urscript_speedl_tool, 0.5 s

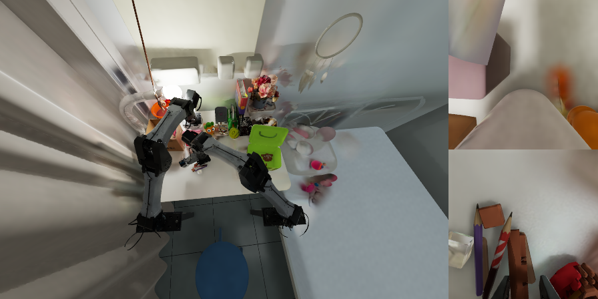R -127 706 252, -18 98 -1, -49 -8 87, 30. L -173 652 471, -4 95 31, 100 2 9, 18. Camera 730, 2 91 42, 100 -2 0

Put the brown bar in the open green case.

speedl(in_tool([0.000, 0.000, 0.000, 0.01, 0.01, 0.00]), a=5) # right
rq_move(255) # right
speedl(in_tool([0.001, 0.000, -0.001, -0.01, 0.01, 0.00]), a=5) # left
rq_move(255) # left
